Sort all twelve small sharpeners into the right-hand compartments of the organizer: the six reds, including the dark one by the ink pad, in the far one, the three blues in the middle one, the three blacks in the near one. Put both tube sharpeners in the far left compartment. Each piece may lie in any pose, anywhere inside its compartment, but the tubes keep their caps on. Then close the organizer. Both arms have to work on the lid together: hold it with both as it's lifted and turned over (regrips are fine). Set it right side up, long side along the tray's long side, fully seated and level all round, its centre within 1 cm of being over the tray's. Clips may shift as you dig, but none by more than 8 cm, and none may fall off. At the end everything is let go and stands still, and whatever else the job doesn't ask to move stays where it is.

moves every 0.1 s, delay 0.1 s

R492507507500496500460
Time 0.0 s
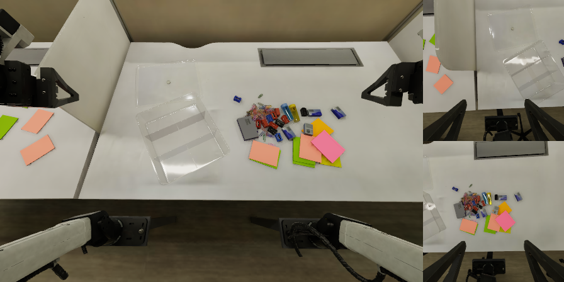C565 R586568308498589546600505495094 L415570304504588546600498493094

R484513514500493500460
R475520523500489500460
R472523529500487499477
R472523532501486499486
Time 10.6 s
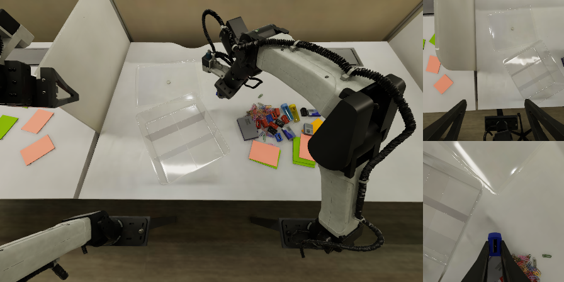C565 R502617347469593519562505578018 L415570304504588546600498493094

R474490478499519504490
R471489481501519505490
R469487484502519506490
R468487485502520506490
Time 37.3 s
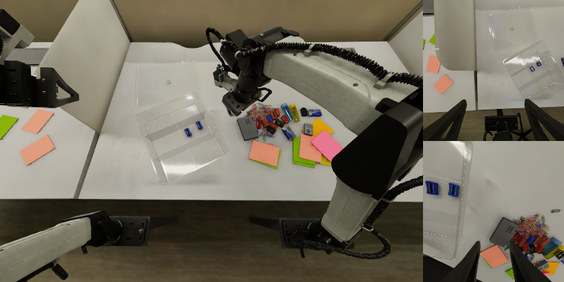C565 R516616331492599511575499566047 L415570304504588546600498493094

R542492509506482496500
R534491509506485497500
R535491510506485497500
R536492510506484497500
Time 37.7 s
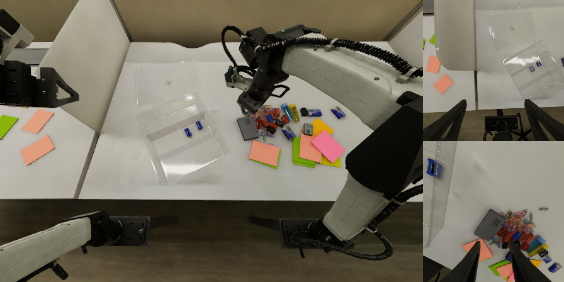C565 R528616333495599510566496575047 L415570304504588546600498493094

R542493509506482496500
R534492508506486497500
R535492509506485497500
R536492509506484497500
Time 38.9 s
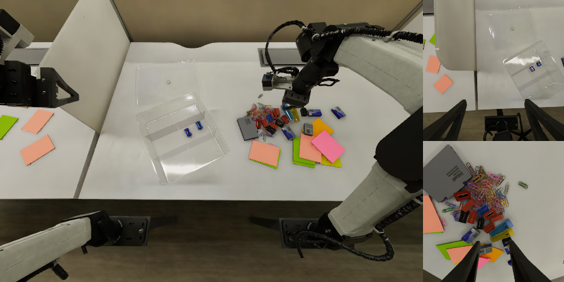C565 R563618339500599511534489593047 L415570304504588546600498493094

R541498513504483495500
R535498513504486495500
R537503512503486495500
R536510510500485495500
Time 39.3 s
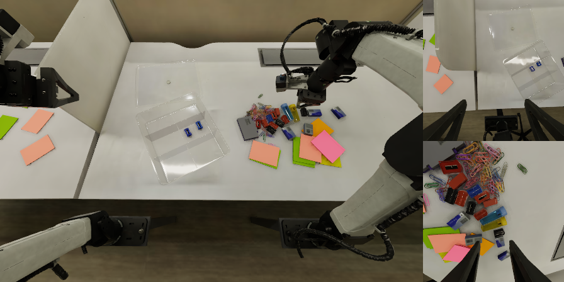C565 R575618341502599513523487597047 L415570304504588546600498493094

R536515508499485495500
R532519508498488496500
R526519507498491497500
R519518508498493498500
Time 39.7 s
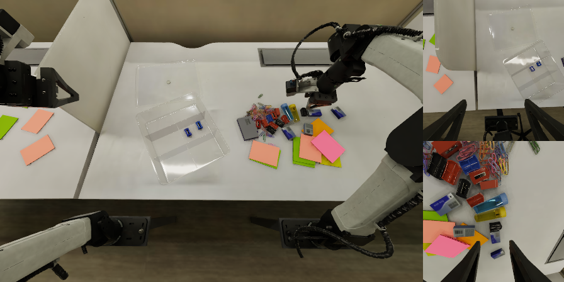C565 R585622342503599510512489599047 L415570304504588546600498493094

R516516509498494498500
R512511508499496499500
R511509507500497499500
R510509505
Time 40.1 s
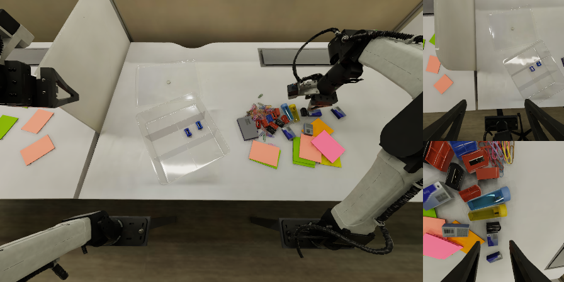C565 R588626344503600508507492599047 L415570304504588546600498493094

R509510506500499499500
R509511507
R510512508499499499500
R510511508
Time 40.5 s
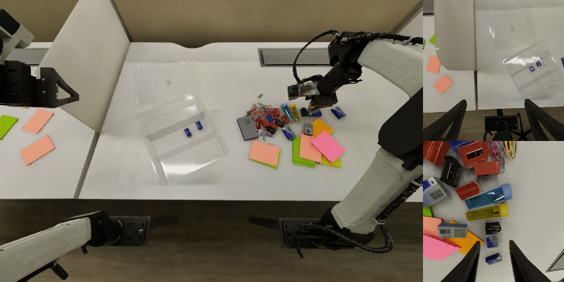C565 R589628344503600507506493600047 L415570304504588546600498493094

R508508506
R507506503
R506504503
R506504503
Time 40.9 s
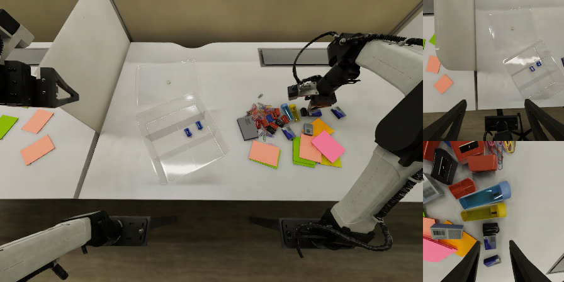C565 R590630345503600507506493600047 L415570304504588546600498493094

R506504503
R506504502
R506504502
R505504502
R504503502
R504503502
R504503502
R504503502
R504503502
R504503502
R504503502
R504503502
R504503502
R504503502
R506509500498500500500
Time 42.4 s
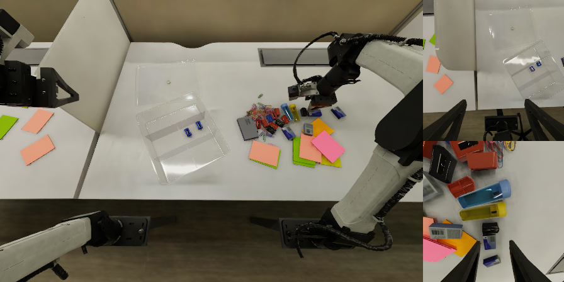C565 R591630346503600507505493600047 L415570304504588546600498494094

R507515497496500500500
R507520495495500501500
R505521494494500501500
R503518497495500501500
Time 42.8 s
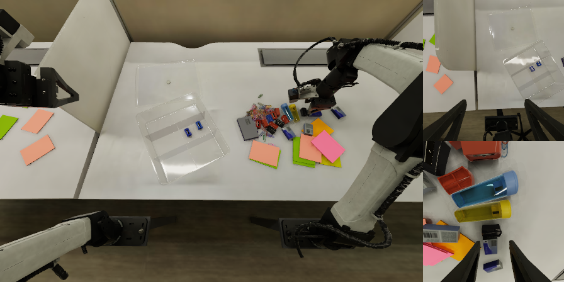C565 R593634345503600503506497600047 L415570304504588546600498494094

R501516499496500500500
R500512500497500500500
R499509499
R499505500
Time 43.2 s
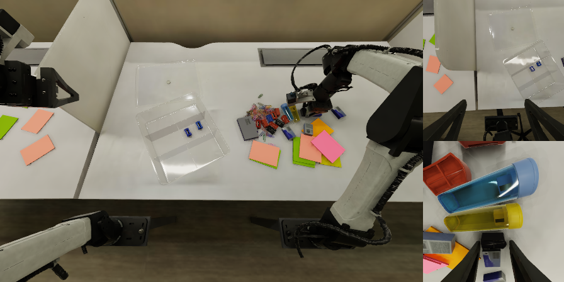C565 R593640344502600499506501600047 L415570304504588546600498494094

R499503499
R499502498498500500476
R499502498498500500476
R499502497498500500487
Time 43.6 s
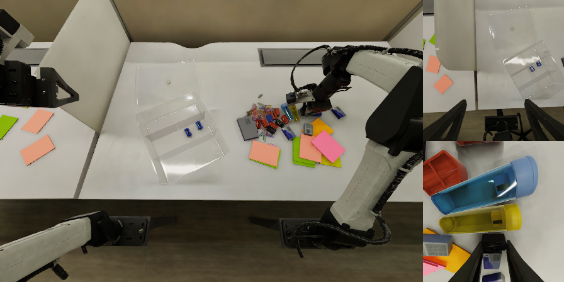C565 R594640345502600499506500600035 L415570304504588546600498494094

R498502496498500500491
R498502495498500501491
R498502495498500501491
R498485496502500500490
R499467496506500499490
R499451496510500498490
R499435496513500497490
R499434496514500497490
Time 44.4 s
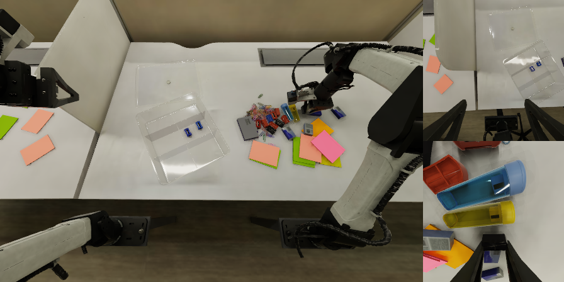C565 R594636346503600504506496600034 L415570304504588546600498494094

R498443493512500498490
R497465490506500499490
R497483489
R497492489
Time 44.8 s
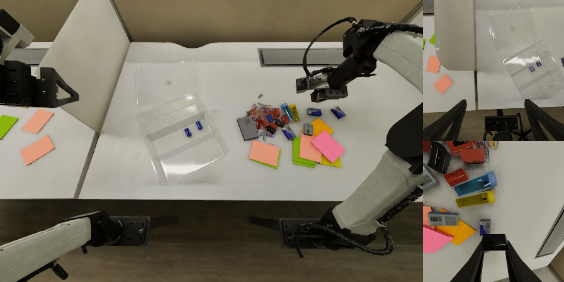C565 R594621348505598517506483598034 L415570304504588546600498494094

R497493489
R497493488
R497493488
R497493489
R497492489
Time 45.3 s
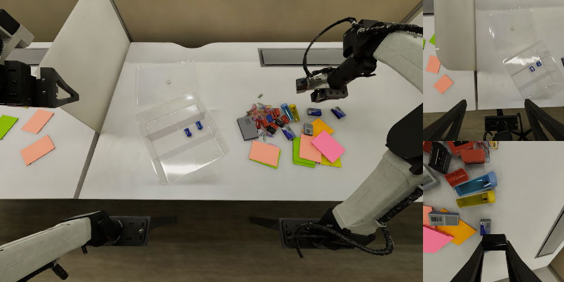C565 R594621348505598517506483598034 L415570304504588546600498494094

R497492489
R497492490
R497492490
R497492490
R497492489
R486489485499502501490
R475486482499505502490
R465482479500509503490
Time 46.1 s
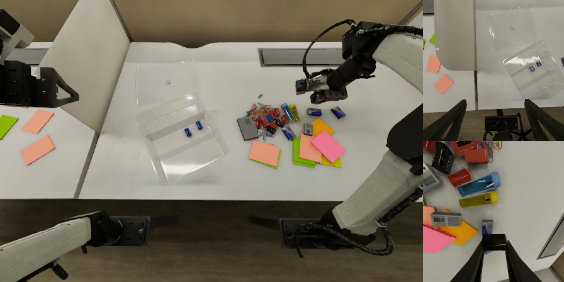C565 R593622346505599515506485599034 L415570304504588546600498494094

R455480477500511504490
R453481475499512505490
R455484474498514505490
R457486473497516505490
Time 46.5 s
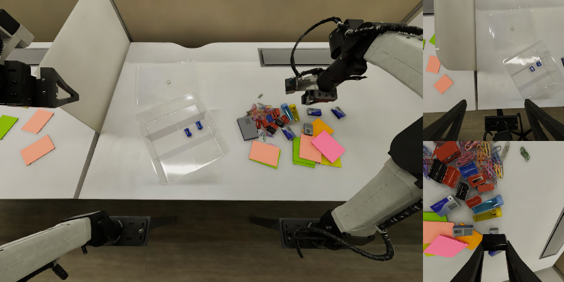C565 R581618342504599516513484598034 L415570304504588546600498494094

R456488471497517506490
R468489476497514504490
R469490476498514505490
R467492476498516505490
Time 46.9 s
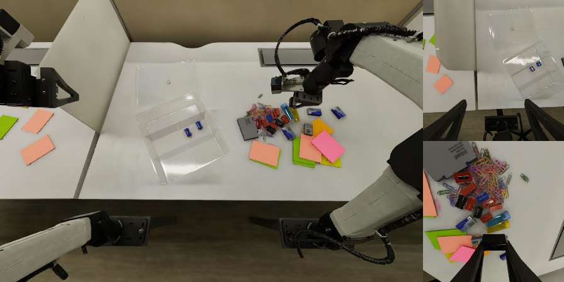C565 R568616337501599514524486596034 L415570304504588546600498494094

R459493472497517506490
R466491477498513505490
R467492478498514505490
R466493476498516506490
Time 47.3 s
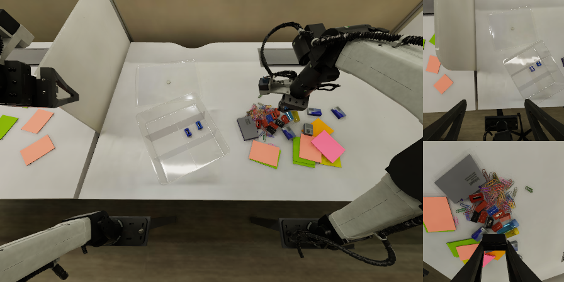C565 R557615333500599512534488593034 L415570304504588546600498494094

R460494473497517507490
R466493476498513506490
R466492478498514506490
R465493477498516507490
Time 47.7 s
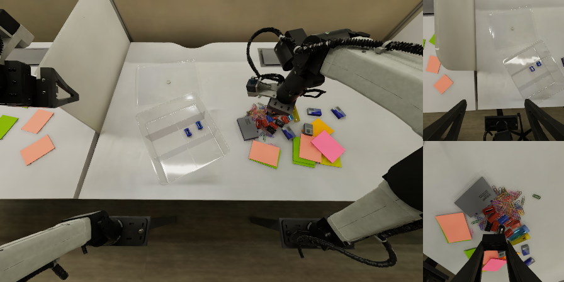C565 R546616328498599511545491589034 L415570304504588546600498494094

R458493474498517508490
R466493476498514507490
R466492478499515508490
R465492479499516508490
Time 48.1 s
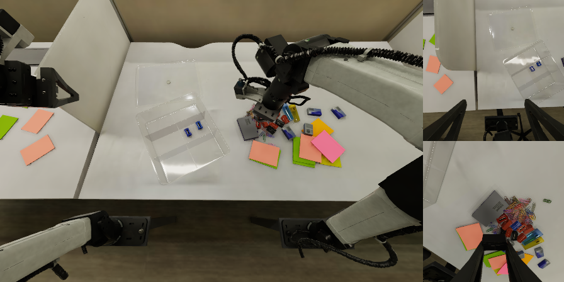C565 R535616323496599510555494584034 L415570304504588546600498494094

R458493477499517509490
R464493481499513508490
R465493481499514508490
R463493483499516509490
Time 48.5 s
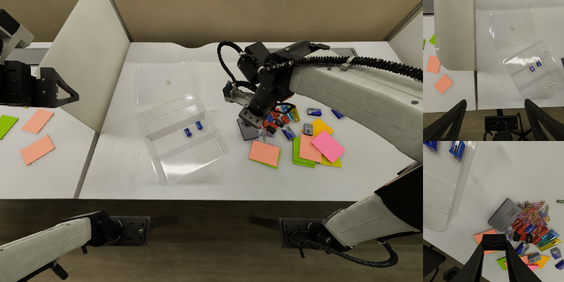C565 R525616318494599509564497577034 L415570304504588546600498494094

R456493481499518509490
R462493485500514509490
R461493488500514509490
R459494490500516509490
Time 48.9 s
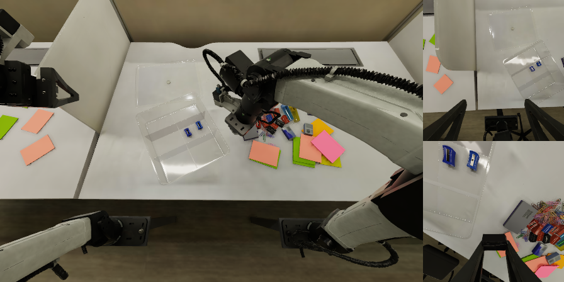C565 R515616312492599508572501569034 L415570304504588546600498494094

R452494488500517510490
R458496491500513509490
R459500491499514508490
R458502491499515508490
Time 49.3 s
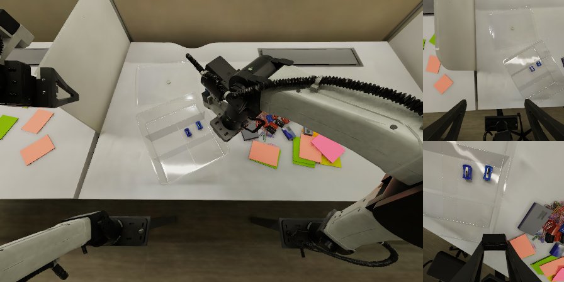C565 R504614307488599509579504561034 L415570304504588546600498494094

R451502489499516508490
R459501491500511507490
R462508493499511505490
R464515493498512504490
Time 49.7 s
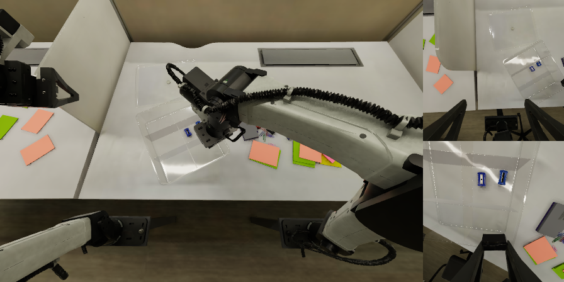C565 R493616303485598509585508552034 L415570304504588546600498494094

R468515496498510503490
R474524495497507500490
R482527498497506498490
R486526502498505498490
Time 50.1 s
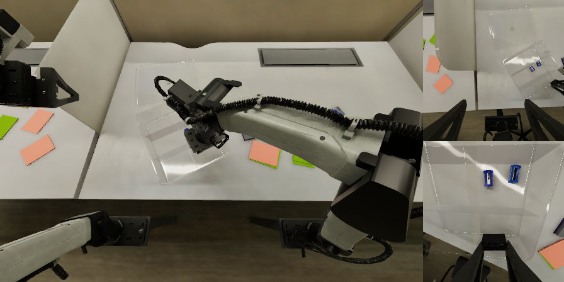C565 R487622301487599506588509546034 L415570304504588546600498494094

R489525502498504498490
R489521501499502498490
R489517502499502499490
R489515501
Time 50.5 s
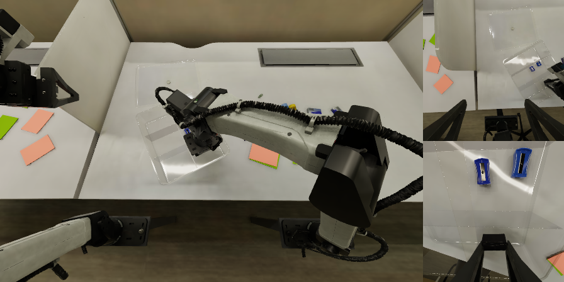C565 R486631301492600502590506543034 L415570304504588546600498494094

R490513501500501499490
R491509500
R492509500
R493509500500501500490
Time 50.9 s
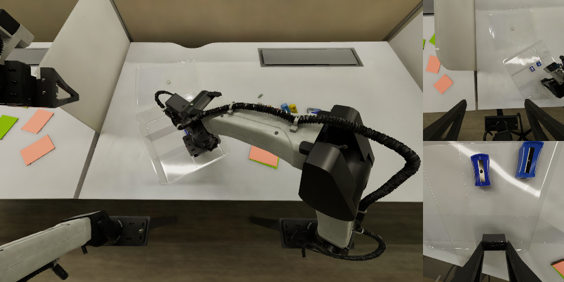C565 R486634301494600501590505543034 L415570304504588546600498494094

R493511500500501499490
R493514499
R493512500499501499490
R493507500
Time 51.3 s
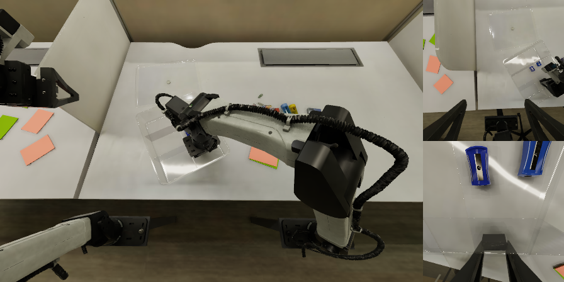C565 R486637301495600499590504543034 L415570304504588546600498494094

R493503500
R493502500
R493502500
R493502500
R493502500
R493502500
R494502500
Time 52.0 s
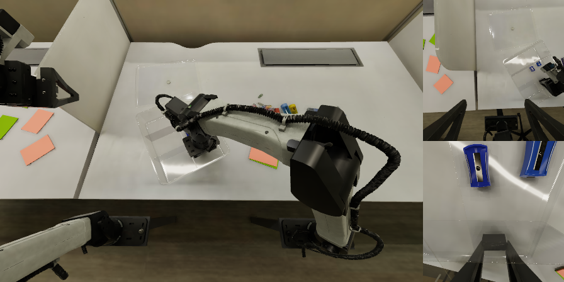C565 R485638301496600499590504543034 L415570304504588546600498494094

R494502499
R494502499
R495502499
R495502499
R495502499
R495502499
R495502499
R495502499
R496502499
R497502499
hold
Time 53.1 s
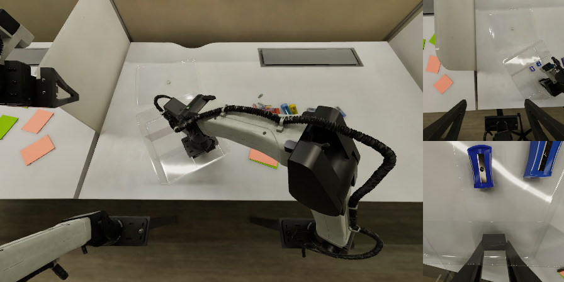C565 R484638301495600499590504542034 L415570304504588546600498494094

hold
hold
hold
R500500500501500500514
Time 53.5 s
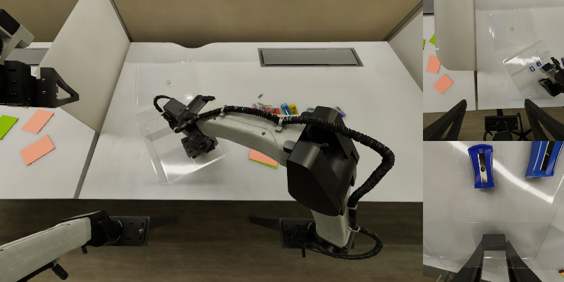C565 R484638301495600499591504542034 L415570304504588546600498494094

R500500500500500500509
R500500500500500500506
hold
hold
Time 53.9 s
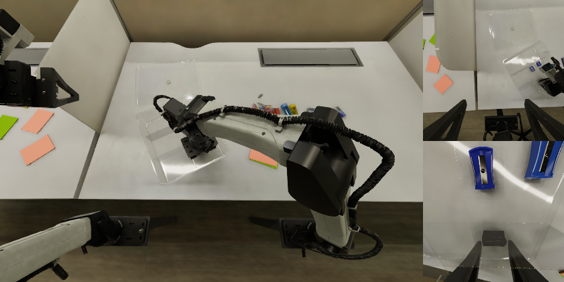C565 R484638301495600500591505542043 L415570304504588546600498494094

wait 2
R500489500501500502500
R500479500503500504500
R500460500506500508500
R500441501508500511500
R503426501510502514500
R508422501511503515500
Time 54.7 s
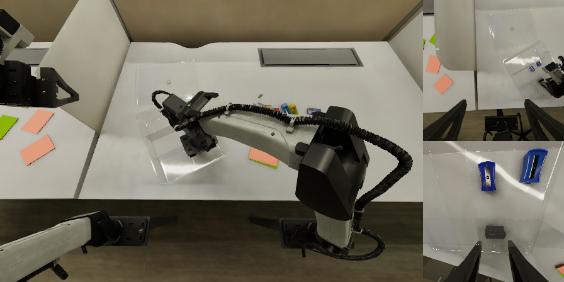C565 R483631302490599504590508542043 L415570304504588546600498494094

R520439503507509512500
R531459505503514508500
R542481509499520503500
R549493513496525501500
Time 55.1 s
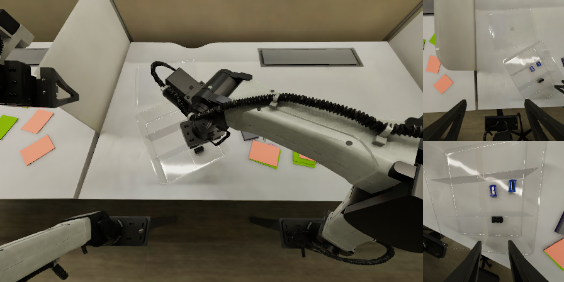C565 R485613303478597513592516536043 L415570304504588546600498494094

R552496514495527501500
R552494514496528502500
R551491513497528503500
R550491512497528503500
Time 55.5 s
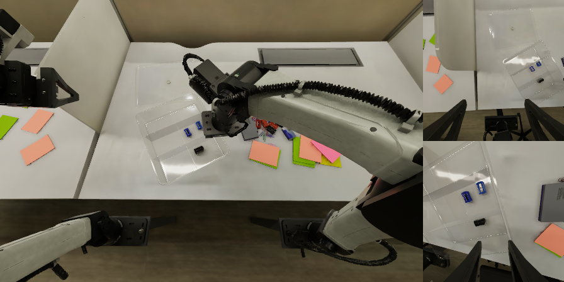C565 R499615310482598513598517510043 L415570304504588546600498494094

R549492512498528503500
R549493511498528503500
R550494511498528503500
R549493511498528503500
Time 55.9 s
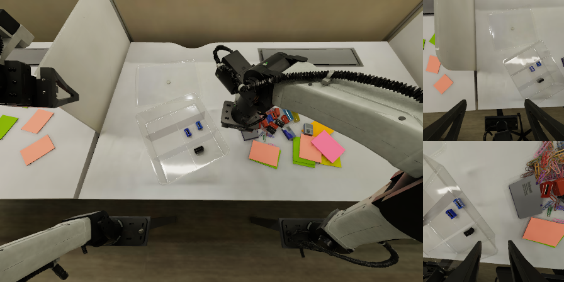C565 R513615316485598514597517481043 L415570304504588546600498494094

R549494512499527503500
R548495510499527503500
R548496509498527502500
R547496509499527503500
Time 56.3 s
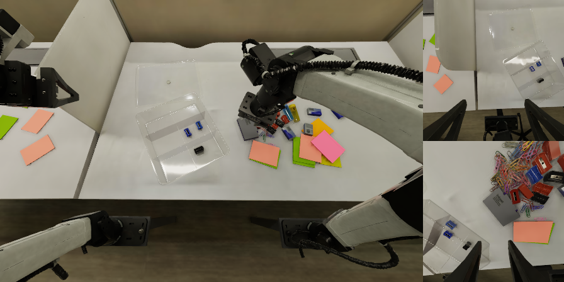C565 R527616323488598515587517454043 L415570304504588546600498494094

R547496509499527503500
R548498508498527502500
R547499509499527502500
R546500509498527502500
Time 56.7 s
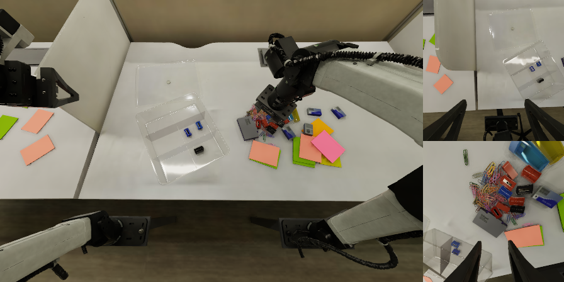C565 R542617329491598516570518431043 L415570304504588546600498494094

R546502509498527502500
R545504510498528502500
R543509511497525502500
R538512511496522501500
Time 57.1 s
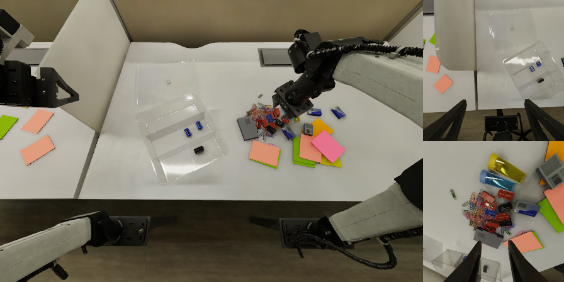C565 R556618333494598516548518414043 L415570304504588546600498494094

R526509508497515501500
R519511506497510500500
R515511504497506500500
R514513504496504500500
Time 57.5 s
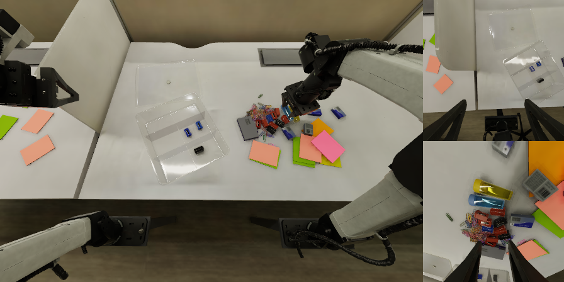C565 R565622336495599513534514407043 L415570304504588546600498494094

R514512503496503500500
R512507502498503500500
R510505501499502500500
R508504501499501500500
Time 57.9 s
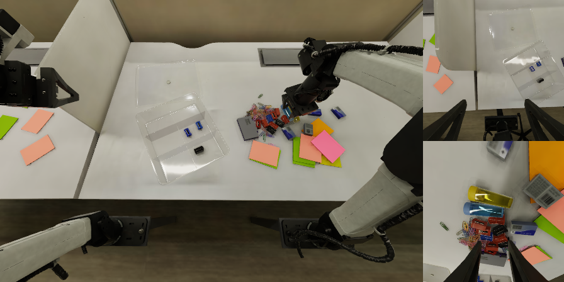C565 R567627338496599510531510406043 L415570304504588546600498494094

R508507501
R509508501497500500500
R509508501
R508506500
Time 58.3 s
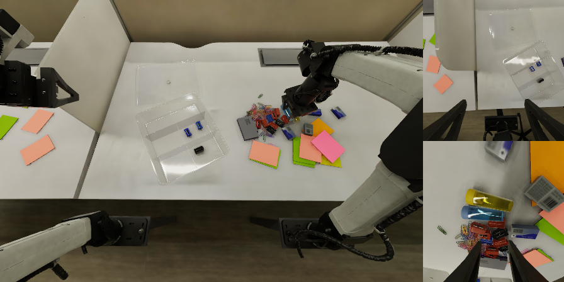C565 R568629339496600508530509405043 L415570304504588546600498494094

R507503498
R505500498
R505500498
R505500498
R505500498
R505500498
R505500498
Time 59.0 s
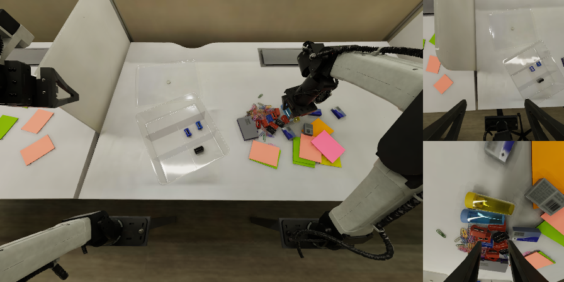C565 R569630339496600508530508405043 L415570304504588546600498494094

R504500498
R503500498
R501500497
R500500497
